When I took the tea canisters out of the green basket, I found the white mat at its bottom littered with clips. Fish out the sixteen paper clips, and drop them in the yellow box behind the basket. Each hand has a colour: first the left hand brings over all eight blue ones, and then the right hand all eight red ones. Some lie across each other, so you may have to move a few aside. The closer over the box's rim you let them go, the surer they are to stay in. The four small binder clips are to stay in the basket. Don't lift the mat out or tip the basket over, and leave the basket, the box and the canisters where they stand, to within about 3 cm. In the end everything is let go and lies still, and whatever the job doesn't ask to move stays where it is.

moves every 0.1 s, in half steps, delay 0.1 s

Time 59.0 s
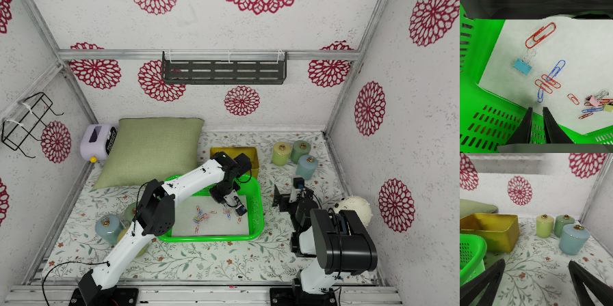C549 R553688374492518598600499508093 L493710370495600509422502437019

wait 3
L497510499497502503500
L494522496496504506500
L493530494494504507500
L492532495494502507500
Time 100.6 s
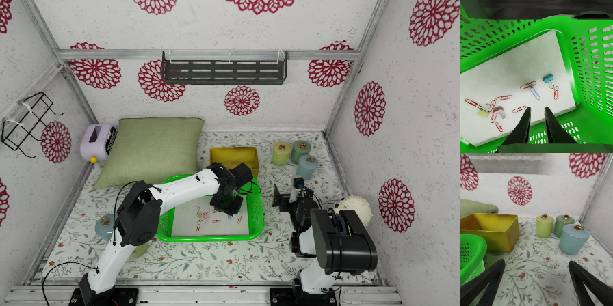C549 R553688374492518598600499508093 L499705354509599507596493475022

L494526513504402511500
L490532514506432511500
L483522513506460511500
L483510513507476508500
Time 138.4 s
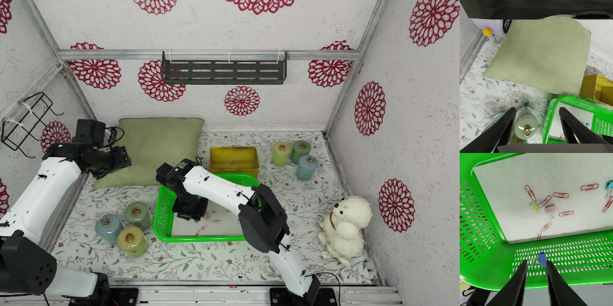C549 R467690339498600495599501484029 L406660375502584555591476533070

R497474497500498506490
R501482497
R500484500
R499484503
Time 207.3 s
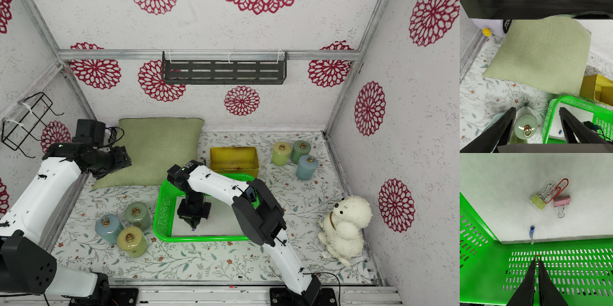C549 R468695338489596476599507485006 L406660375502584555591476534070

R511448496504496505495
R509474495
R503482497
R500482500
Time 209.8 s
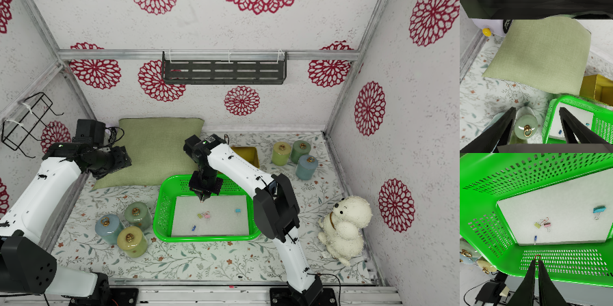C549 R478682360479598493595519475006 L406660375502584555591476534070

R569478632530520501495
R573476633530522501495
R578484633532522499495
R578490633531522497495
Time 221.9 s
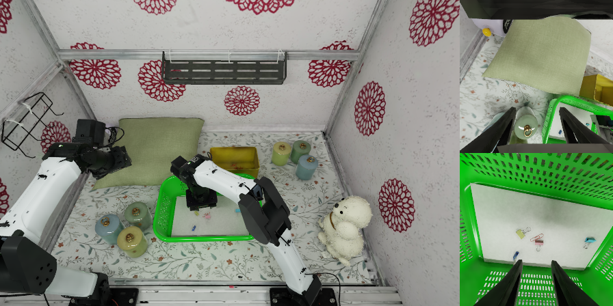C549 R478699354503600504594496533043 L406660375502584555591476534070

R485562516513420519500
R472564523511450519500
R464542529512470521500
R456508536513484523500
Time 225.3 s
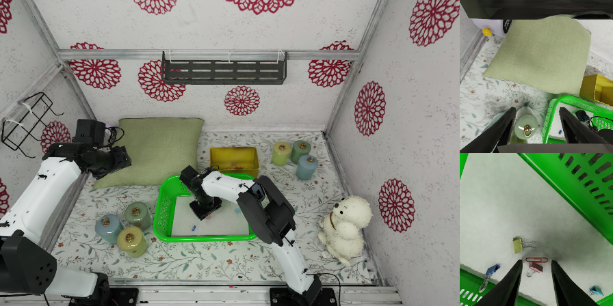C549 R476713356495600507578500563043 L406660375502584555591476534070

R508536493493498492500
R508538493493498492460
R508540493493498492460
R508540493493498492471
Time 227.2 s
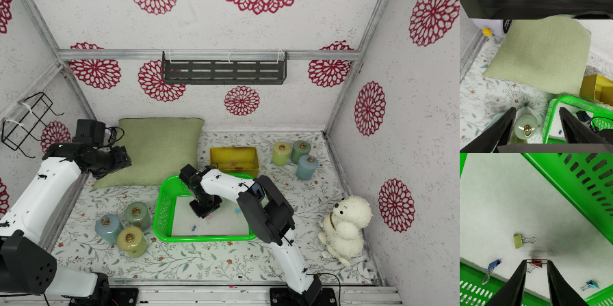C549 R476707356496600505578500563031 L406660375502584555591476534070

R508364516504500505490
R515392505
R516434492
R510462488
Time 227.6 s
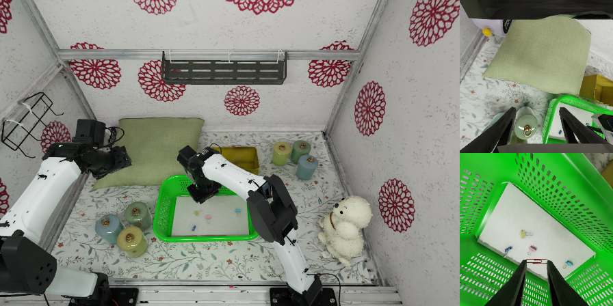C549 R477692360494600507578500562031 L406660375502584555591476534070

R505472492
R499470498
R496470501506496504490
R494470502507496506490
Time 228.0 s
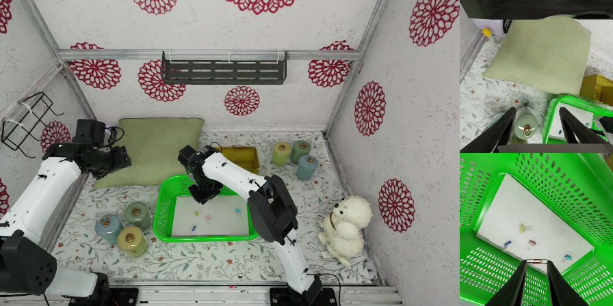C549 R478692359496600505578500562031 L406660375502584555591476534070

R493472503507498506490
R493474503507498506490
R494482502
R498492501
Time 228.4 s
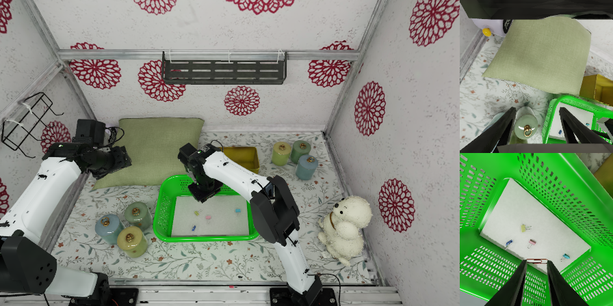C549 R477688359494599508578500563031 L406660375502584555591476534070

hold
R498506501
R498506501
R498506501
R500506500
R500504500
R500506500
R500506500
R500506500
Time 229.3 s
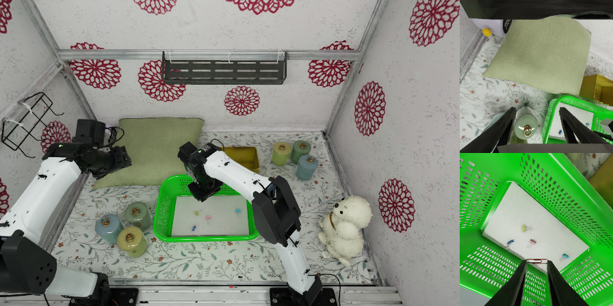C549 R477688359493599509577500563031 L406660375502584555591476534070

R502506499
R502506499
R501506497
R502504499
R502504499
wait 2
R504498511500504500490
R508492522501506502490
R522476554505512507490
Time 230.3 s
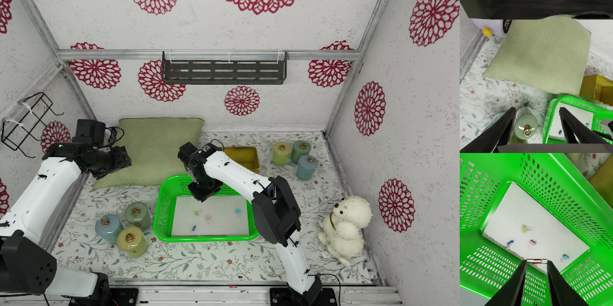C549 R477688360493599509578500563031 L406660375502584555591476534070

R534462585508520510490
R553446615513526512490
R566446625513528512490
R578456623515530511490
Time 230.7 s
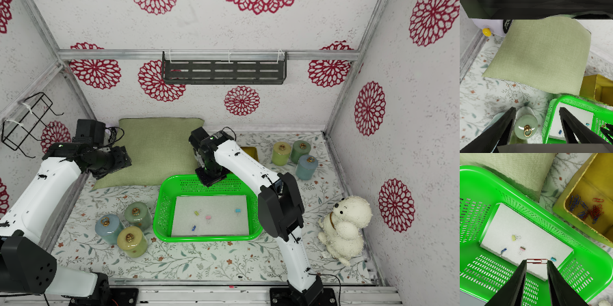C549 R485679376487598518585501552031 L406660375502584555591476534070

R583464620515530511490
R582492623520530514490
R578512633525530514490
R562542626522526513490
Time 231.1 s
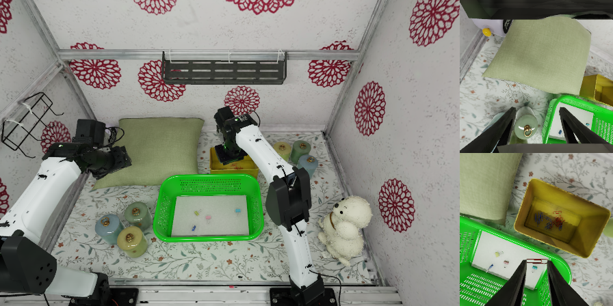C549 R501674395486594530593502536031 L406660375502584555591476534070

R548562617517522511490
R526566586511514507490
R512556562506510504490
R501532538504506505514
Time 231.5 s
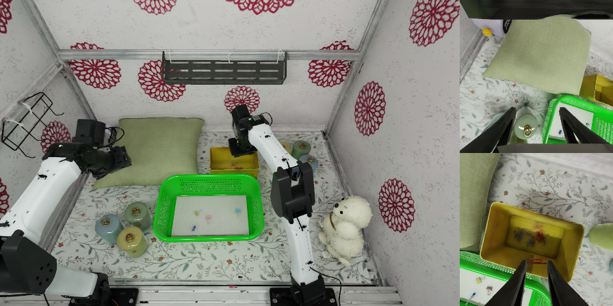C549 R509683408487592536596503527031 L406660375502584555591476534070

R498514529506504504508
R495506521506504504506
R496504518503504503500
R497506514
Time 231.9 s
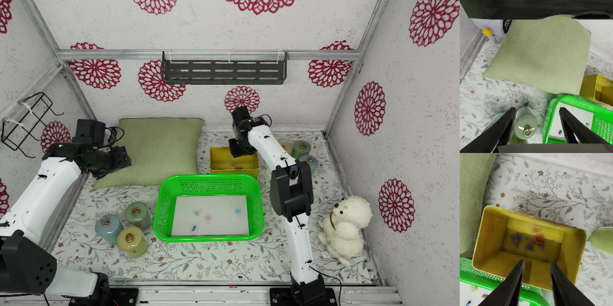C549 R508684410487592537596503527038 L406660375502584555591476534070

R499506513
R499506513
R498500511
R499496509
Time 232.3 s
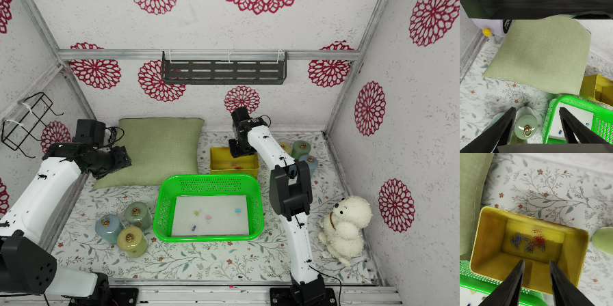C549 R508686410487592537597504525038 L406660375502584555591476534070

R500494506
R501494504
hold
hold
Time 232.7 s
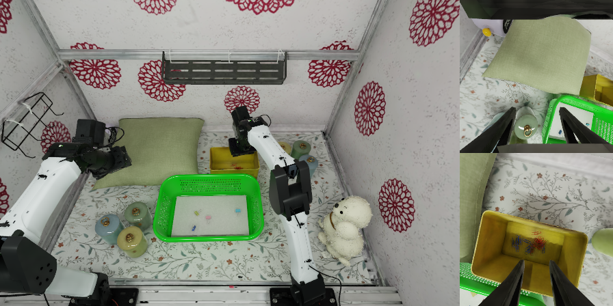C549 R508685411486591538597504525038 L406660375502584555591476534070

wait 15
R502490495503500501500
R504478494
R513442484508500504500
R522406475512502504500
R546376451518504504533
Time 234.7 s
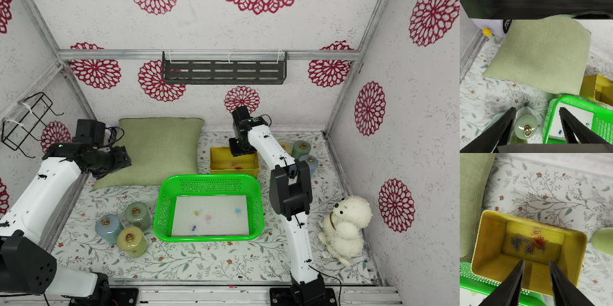C549 R509684411486592538597504524038 L406660375502584555591476534070

R568354430523506504533
R586370406523506504518
R594394399522508502500
R586434399519506499500
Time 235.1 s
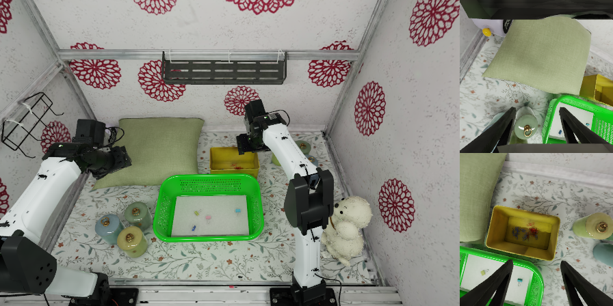C549 R522665397487588545598504520070 L406660375502584555591476534070

R573458409517504500500
R549474437516502498500
R531480458515500499500
R513480484515498501500
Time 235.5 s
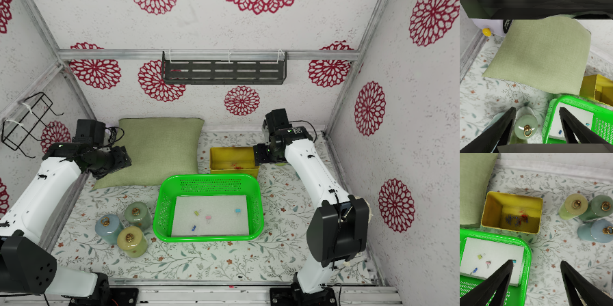C549 R532662383489587548599503517070 L406660375502584555591476534070

R505484496513498500500
R503482501511498500500
R503480501511498500500
R503480501511498500500
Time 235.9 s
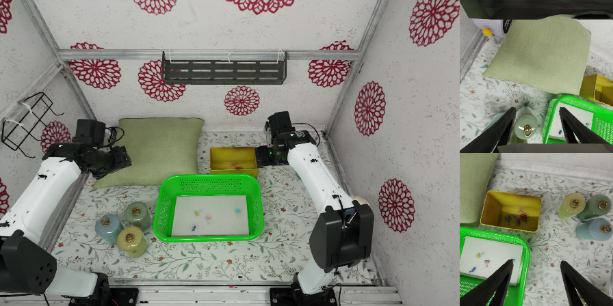C549 R532662383489586549598503517070 L406660375502584555591476534070

R503480501509498501500
R502482499509500501500
R500488500
R499496498
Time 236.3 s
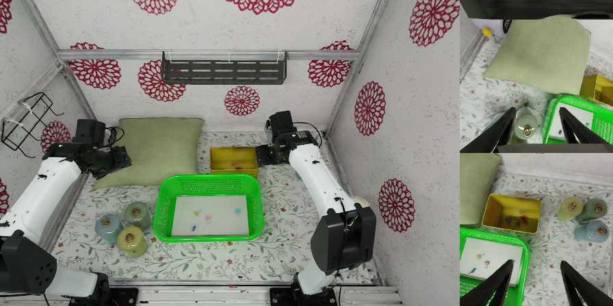C549 R533660383488584553598503518070 L406660375502584555591476534070

hold
hold
hold
hold
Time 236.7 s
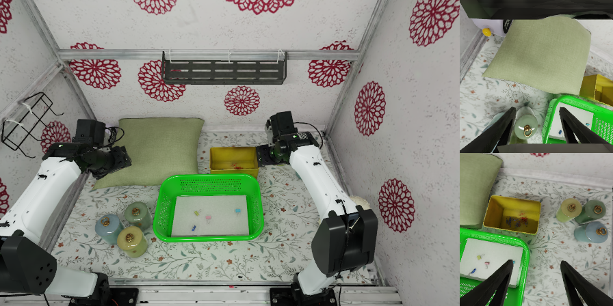C549 R533660383488584553598503518070 L406660375502584555591476534070

hold
hold
hold
hold
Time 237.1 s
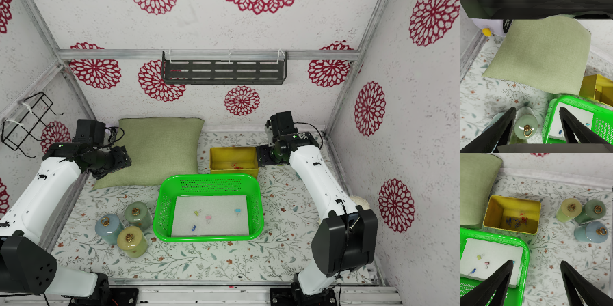C549 R533660383488584553598503518070 L406660375502584555591476534070

hold
hold
hold
hold
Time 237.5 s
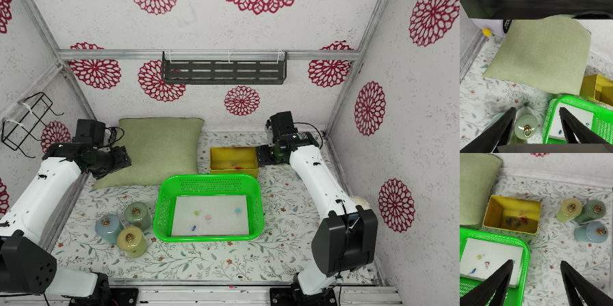C549 R533660383488584553598503518070 L406660375502584555591476534070

hold
hold
hold
hold
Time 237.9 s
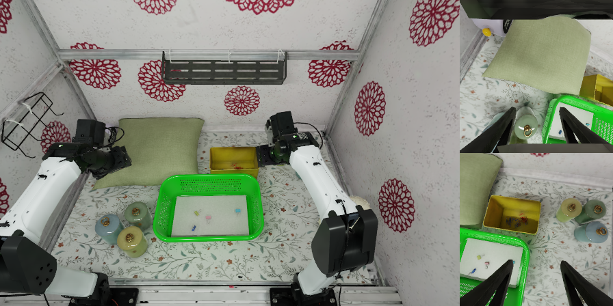C549 R533660383488584553598503518070 L406660375502584555591476534070

done
